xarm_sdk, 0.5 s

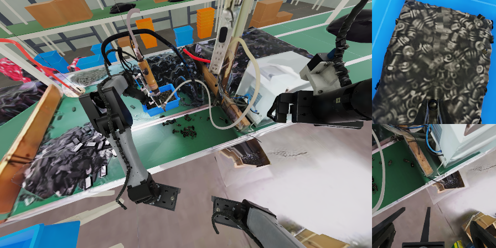R 270 -224 302, 46 -1 -89, 1 -100 2, 93. L 494 349 59, 41 -38 -83, -67 -74 1, 14. Camera 56 1 550, 50 17 -85, 19 -98 -8
right.set_servo_cartesian([269.6, -224.1, 302.1, 178.6, -27.6, 1.4])
right.set_gripper_position(850)
left.set_servo_cartesian([494.2, 349.3, 58.7, 179.1, -33.9, -41.5])
left.set_gripper_position(124)

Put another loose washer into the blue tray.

left.set_servo_cartesian([480.8, 357.2, 132.6, 184.8, -36.7, -40.5])
left.set_gripper_position(268)
